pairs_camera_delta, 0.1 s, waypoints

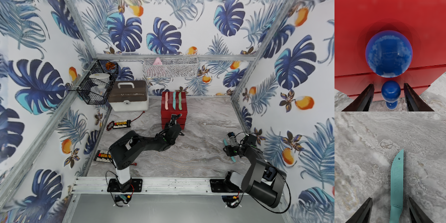R 428 263 877, -12 19 97, 98 -14 15, 53. L 42 80 889, 13 -51 85, 99 13 -7, 49. Camera 862, 0 -63 -77

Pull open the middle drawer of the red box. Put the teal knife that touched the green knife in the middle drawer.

R: position x=+7 y=-1 z=+8 rotation rx=+0.9 ry=+2.0 rz=+0.5 grip=-40 | L: position x=+2 y=-5 z=+5 rotation rx=+0.3 ry=+0.2 rz=-0.3 grip=-40
